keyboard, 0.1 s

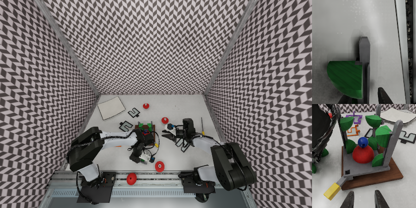R 47 690 296, -93 34 17, 18 1 98, 25. L -130 780 150, -9 96 -26, -32 -27 -91, 32. Camera 799, -1 77 63, 100 1 0

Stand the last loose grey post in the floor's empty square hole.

L> x32
